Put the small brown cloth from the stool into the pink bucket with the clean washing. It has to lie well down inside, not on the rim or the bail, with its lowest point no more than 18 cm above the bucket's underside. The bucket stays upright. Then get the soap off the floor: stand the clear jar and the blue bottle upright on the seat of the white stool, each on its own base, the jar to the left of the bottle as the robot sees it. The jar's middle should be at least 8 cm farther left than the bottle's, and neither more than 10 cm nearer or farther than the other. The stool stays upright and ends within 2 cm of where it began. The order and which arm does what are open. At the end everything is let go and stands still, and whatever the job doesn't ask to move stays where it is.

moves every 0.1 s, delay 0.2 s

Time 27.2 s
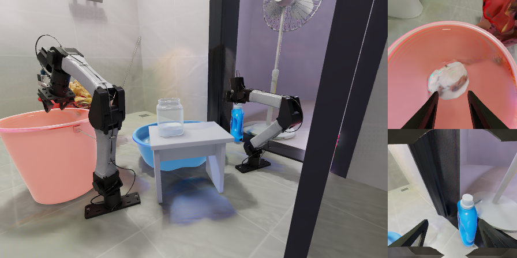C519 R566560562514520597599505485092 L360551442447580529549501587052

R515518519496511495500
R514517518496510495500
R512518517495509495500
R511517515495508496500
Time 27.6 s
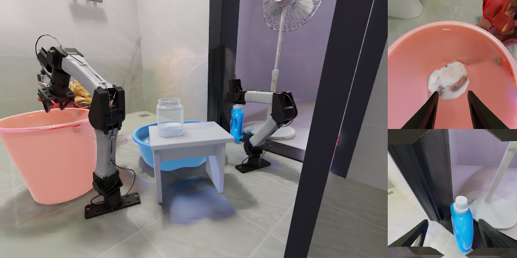C519 R570562568524519595597503475092 L360551442447580529549501587052

R508516511495506496500
R507513510496505497500
R508512511497505497500
R508514512496506497500
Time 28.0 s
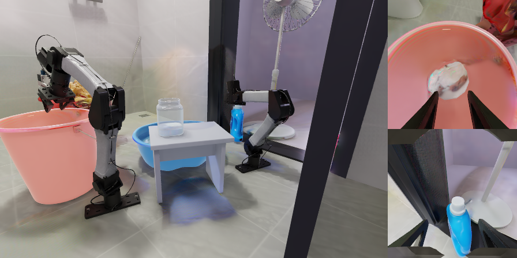C519 R572563569528520594596502471092 L360551442447580529549501587052

R508515513495506496500
R506514511495504497500
R505511508496503497500
R504509506497502498500
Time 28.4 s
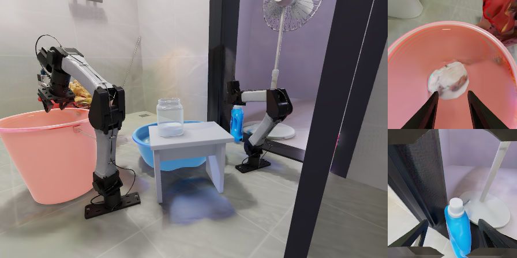C519 R573565572532520593594501467092 L360551442447580529549501587052

R503509506497502498500
R503510506496502498500
R503511506496502497500
R502509505496501498500
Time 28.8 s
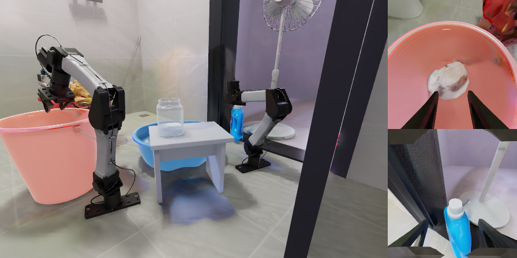C519 R574565572533520592594501466092 L360551442447580529549501587052

R501505502498501498500
R501502501
hold
hold
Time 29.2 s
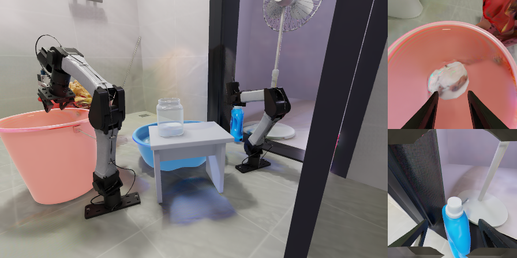C519 R575567573535521591594499465092 L360551442447580529549501587052

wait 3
R502503505501500499486
R504506510503500499486
R507514516503499498493
R508523520503498496500
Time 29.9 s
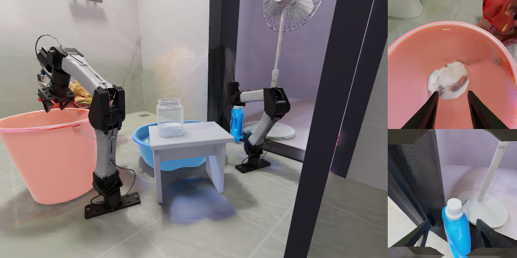C519 R576565575537516592593502462079 L360551442447580529549501587052

R507526523502496495500
R504526523500495494500
R501522519498495495500
R499517516498495496500
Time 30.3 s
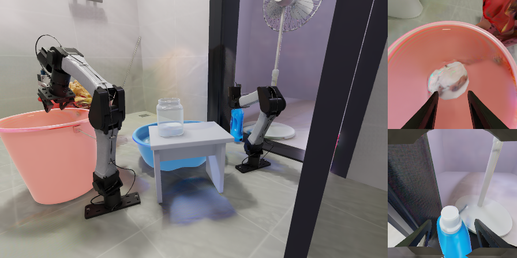C519 R581570583540509591592502460079 L360551442447580529549501587052

R498513513499495497500
R498512512499495498500
R498512510498495498500
R497511509498495499500
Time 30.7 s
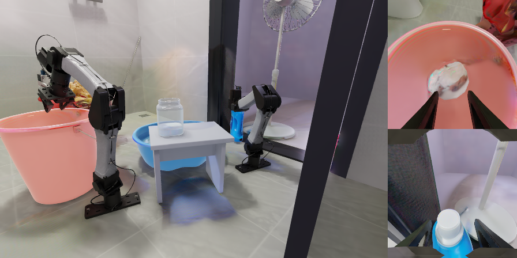C519 R583572587539507592592500461079 L360551442447580529549501587052

R497509508498496499500
R497508509499496500500
R497506510499496500500
R496503507500496500500
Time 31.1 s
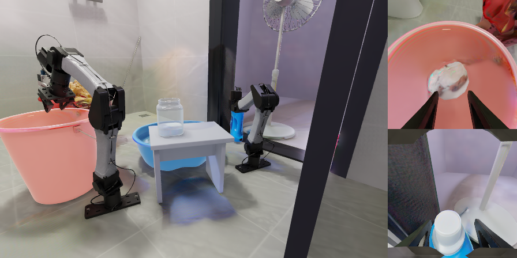C519 R584574589539508592592499461079 L360551442447580529549501587052

R495500505500496500500
R495497503501496500500
R495498503500496501500
R495498503500497501500
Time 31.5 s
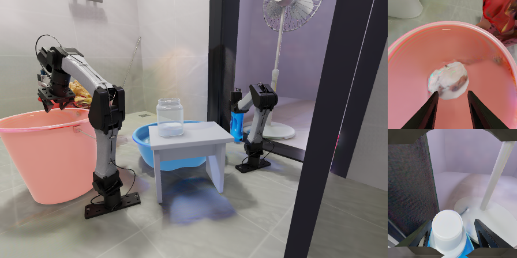C519 R584576590538508592592498462079 L360551442447580529549501587052

R495497503501497501500
R495497502
R496498502
R497498501
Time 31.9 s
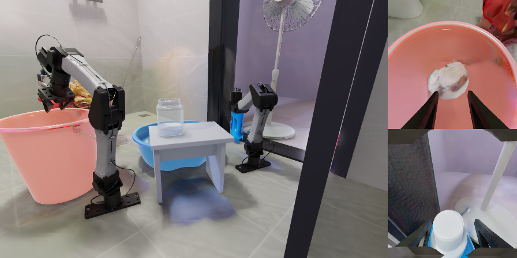C519 R584576591537508593593498463079 L360551442447580529549501587052

R498497501
R499498501
R499497501
R499498500
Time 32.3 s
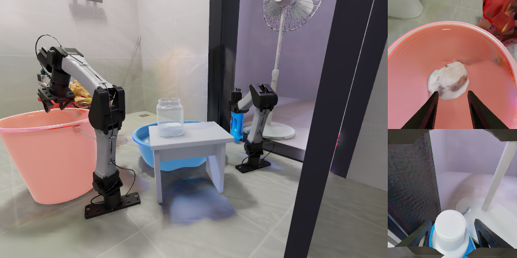C519 R583576591536508593593498464079 L360551442447580529549501587052

R500498500
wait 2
R500499500500500500460
R499499500500500500460
R499499500500500500460
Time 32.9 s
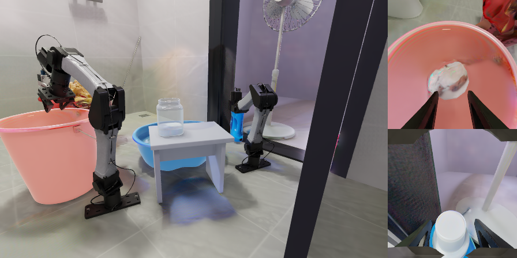C519 R583575591536508593593499464058 L360551442447580529549501587052

R501499499500501500460
R501499499500501500460
R501499499500501500460
hold
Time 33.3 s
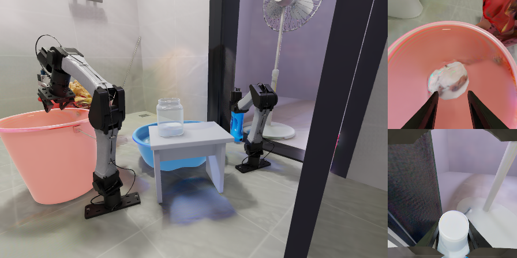C519 R583575591535508593594499465044 L360551442447580529549501587052

R502499499
R502499499
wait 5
R501487500507500497490
R501475500513500495490
R500453499509500496490
R500431497504499498490
R498406494503498501490
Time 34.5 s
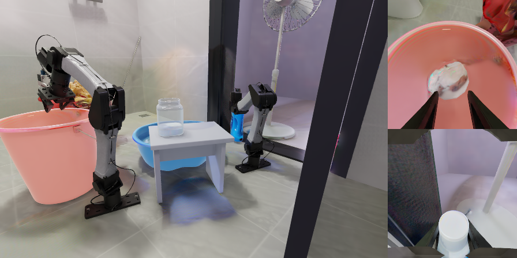C519 R583575592536509593593495464044 L360551442447580529549501587052

R498410492511498502490
R499413491520498504490
R500423491522498505490
R499411489517497505490
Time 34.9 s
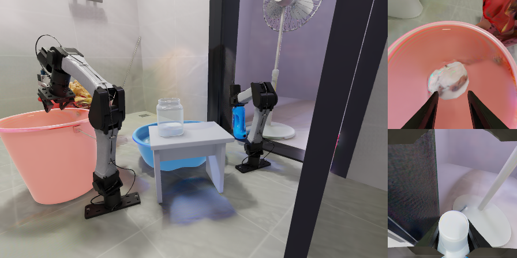C519 R583568593536518591593490465044 L360551442447580529549501587052

R498416489515497504490
R498417490519497504490
R499426490521498505490
R492416481517494505490
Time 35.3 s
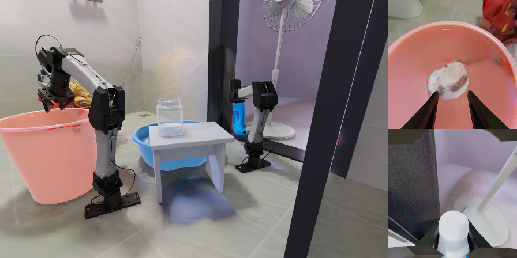C519 R583562593536519591593490465044 L360551442447580529549501587052

R492419481516494504490
R493419482519494504490
R496424485521495505490
R490413477518492505490
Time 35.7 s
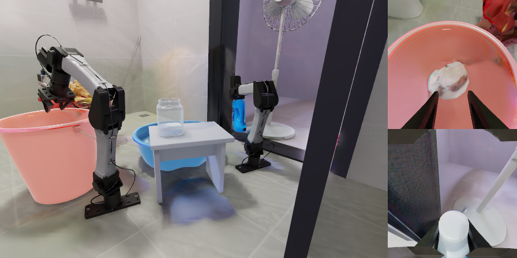C519 R581557592534521592594490467044 L360551442447580529549501587052

R490418479516492504490
R492421481519493505490
R495428483521495505490
R486422471518489505490
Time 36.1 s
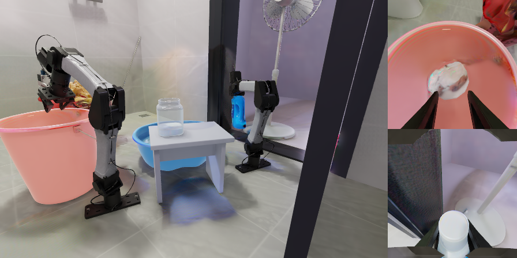C519 R579551590531522593595491471044 L360551442447580529549501587052

R487426472516490504490
R490426474518491505490
R496428479521494505490
R487421469518490505490
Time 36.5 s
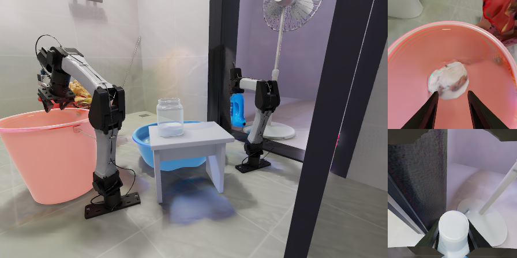C519 R576547588525524594597491476044 L360551442447580529549501587052

R488426471517490505490
R490428474518491505490
R486421467520488506490
R489429469518490505490
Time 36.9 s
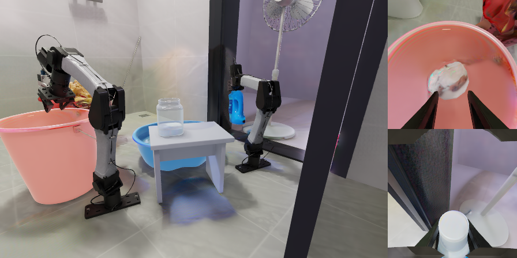C519 R573542585520524595598492482044 L360551442447580529549501587052

R491434472518491505490
R487427465518488506490
R489432468517489505490
R491434471517491505490
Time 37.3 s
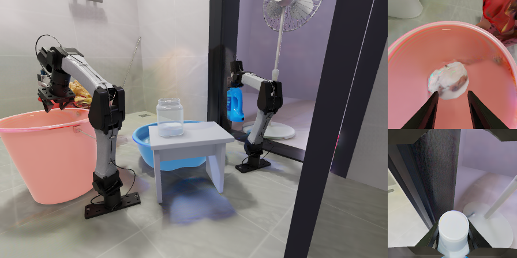C519 R569538581513524596599493488044 L360551442447580529549501587052

R487427465518487506490
R490433467516489505490
R482427459517485506490
R487431464517488506490
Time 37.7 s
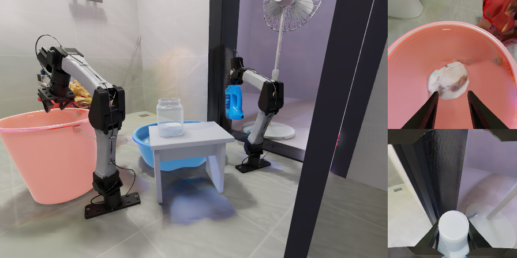C519 R565533577505524597600494496044 L360551442447580529549501587052

R483427458517484506490
R491434464517488506490
R486431458516485506490
R491438464516488506490
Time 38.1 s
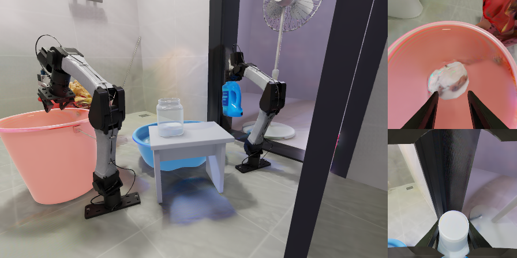C519 R559526571495523597600496506044 L360551442447580529549501587052

R487436460515485506490
R484436457515482507490
R480436452514479506490
R478436450514477507490
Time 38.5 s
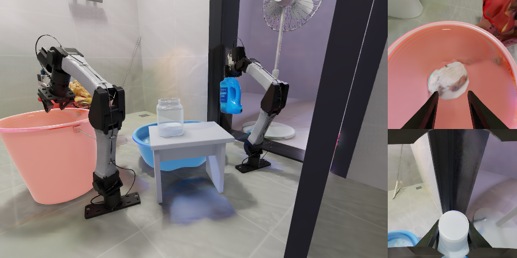C519 R555519563483523596598497518044 L360551442447580529549501587052

R478439449513476507490
R478443449513475507490
R477448450512474507490
R476452451511473507490
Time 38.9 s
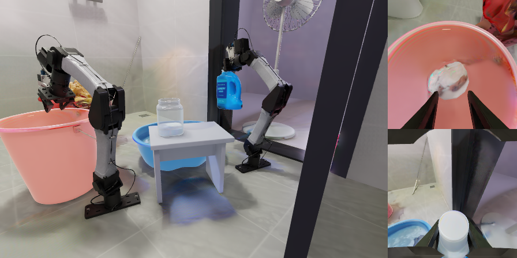C519 R549510552466520592594499535044 L360551442447580529549501587052

R476456450510473507490
R476457448510472507490
R477459446509471507490
R479461445509470507490
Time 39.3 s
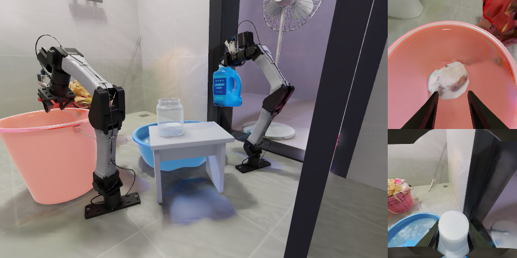C519 R541505540446520582584500555044 L360551442447580529549501587052

R481463445509470508490
R481465444509469508490
R481468442508468508490
R482471441508468508490
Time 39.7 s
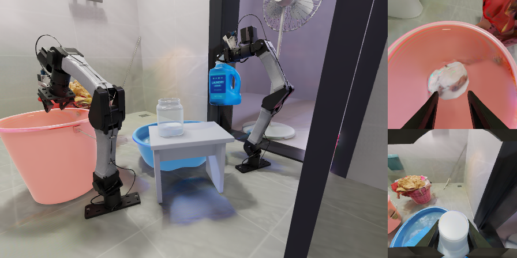C519 R534500526425520563565502576044 L360551442447580529549501587052

R484473441507467508490
R486475441506468508490
R488477440506467508490
R488477439506467509490
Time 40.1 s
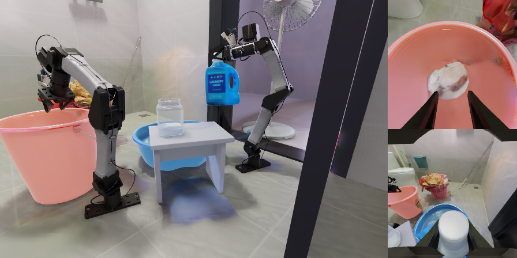C519 R529499513412520543545503589044 L360551442447580529549501587052

R490479440505467509490
R492480440505467509490
R493481441504467509490
R492482441504467508490
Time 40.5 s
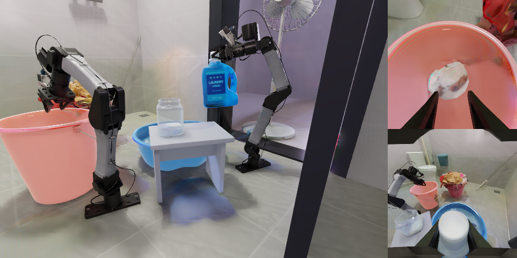C519 R523498496403519512513504599044 L360551442447580529549501587052

R492485442503467507490
R490486444503468507490
R492485445502468508490
R495484444502468509490
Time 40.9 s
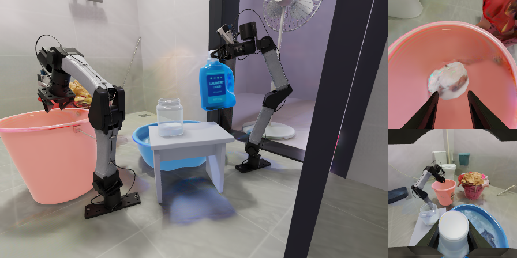C519 R518498481403519484485505599044 L360551442447580529549501587052

R496487443501467508490
R495489443501466507490
R496489443500466506490
R497489444500466507490
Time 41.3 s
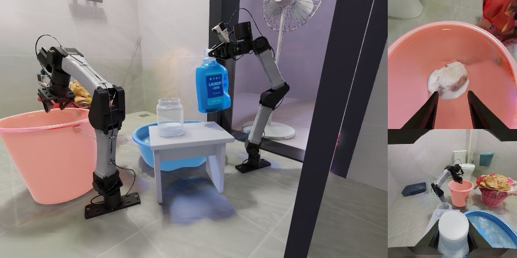C519 R513499466411518458458505591044 L360551442447580529549501587052

R501486444500466508490
R507483445499466511490
R513488451499469511490
R517494457498471512490
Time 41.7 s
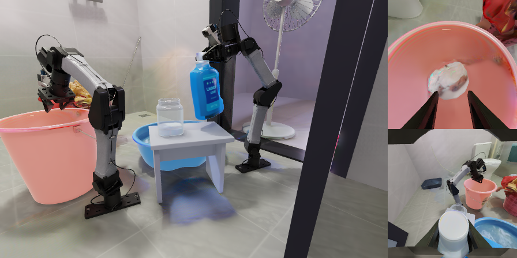C519 R505503453424522439439508579044 L360551442447580529549501587052

R519507468498477509490
R523511477498482507490
R530500485498486509490
R536489489497488512490
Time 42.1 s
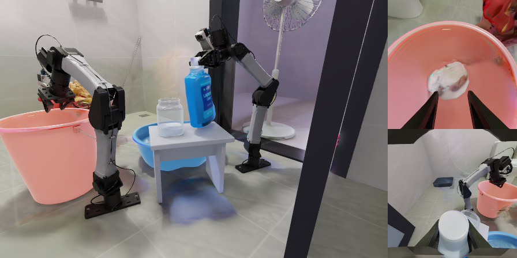C519 R500512444436521427426508567044 L360551442447580529549501587052

R535488490497488511490
R531491490497489510490
R527494490498489508490
R524495490498490506490
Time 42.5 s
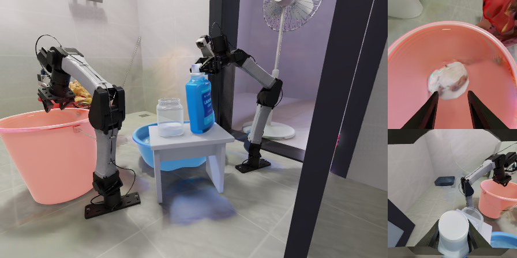C519 R504513444436517425425504566044 L360551442447580529549501587052

R521497490498490505490
R519500490498490504490
R517502490498490503490
R515505490498491503490
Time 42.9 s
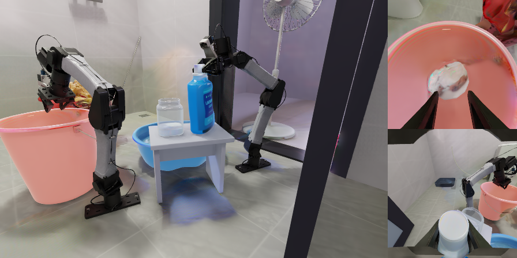C519 R506513444436515425424502565044 L360551442447580529549501587052

R514505489498491502490
R512505490499491500490
R510504490499491499490
R509504490499491499490
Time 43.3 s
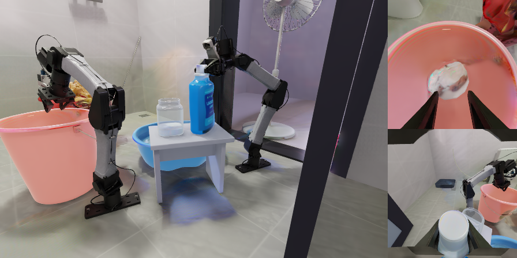C519 R507513444436513424424500565044 L360551442447580529549501587052

R509504489499491500490
R509504489499491500490
R509504490499492499490
R508504491499493499490
R507503493499494498490
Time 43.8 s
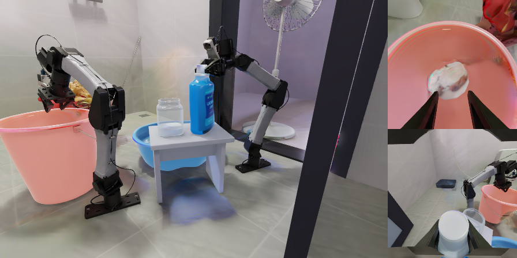C519 R508513443437513423422499563044 L360551442447580529549501587052

R505503494499495498490
R504503496499497498490
R502503497499498498490
R501503499
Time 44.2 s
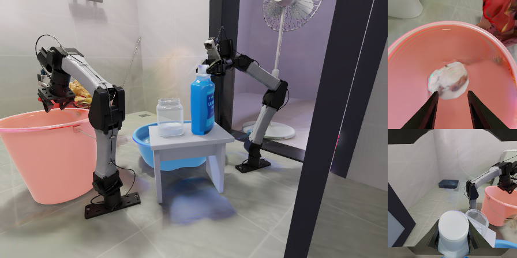C519 R509513442441512420420499560044 L360551442447580529549501587052

R500503499
R500502500
R499502500
R499499500500500498540
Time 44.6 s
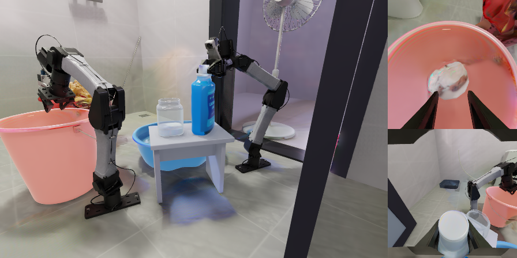C519 R509513441441512420419499559044 L360551442447580529549501587052

R499496500500500498540
R498495501500501499540
R491490507501505504511
R493488514502506505505
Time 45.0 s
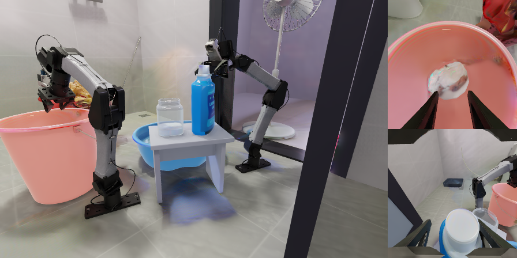C519 R512515439447514416416506554089 L360551442447580529549501587052

R496487520504507505500
R501484527505507506500
R503482531505507508500
R502482528506506510500
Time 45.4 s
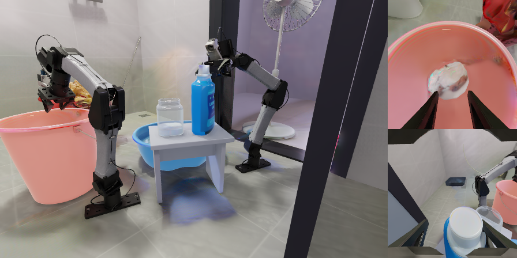C519 R515514442448517416416512554091 L360551442447580529549501587052

R500485525506506510500
R497487523507506510500
R495489522507506510500
R493489520507506510500
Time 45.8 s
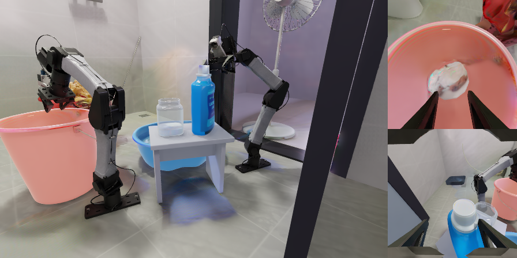C519 R519512447449518416416512553091 L360551442447580529549501587052

R493491519507506510500
R493491519507507510500
R493492519507507509500
R493492519507507509500
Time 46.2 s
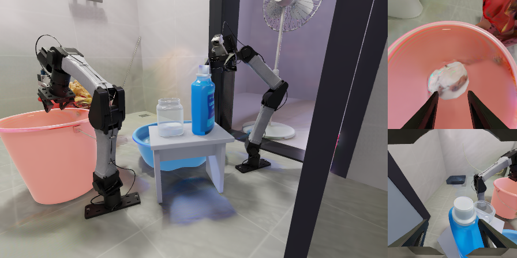C519 R521511449449518416416511553091 L360551442447580529549501587052

R490493518507507509500
R488495515507507510500
R488496513507507509500
R488497513506507508500
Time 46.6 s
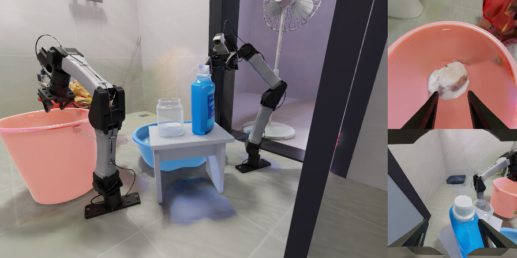C519 R522509451450518416416511553091 L360551442447580529549501587052

R487497513506507508500
R487497513506508508500
R489498511506507507500
R492499508505506505500
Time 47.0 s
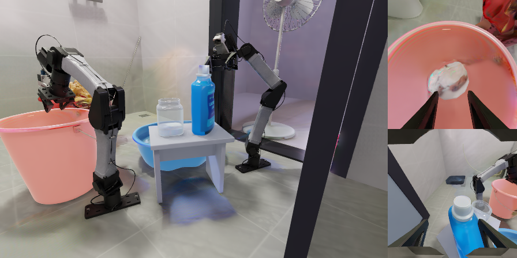C519 R521509452447518417416506555091 L360551442447580529549501587052

R494499506503504503500
R496500504
R498500502
hold
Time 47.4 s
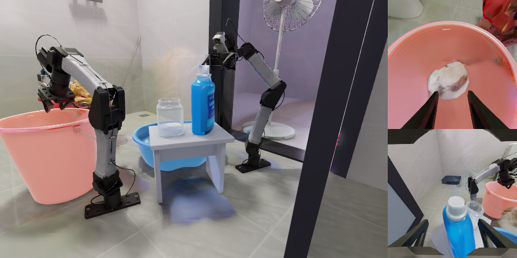C519 R519508454443519420418501558091 L360551442447580529549501587052

hold
hold
hold
hold
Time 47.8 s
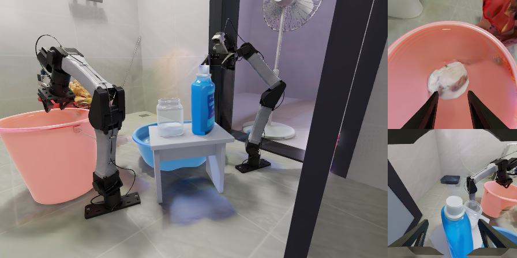C519 R519509454443519420419501558091 L360551442447580529549501587052

hold
hold
hold
hold
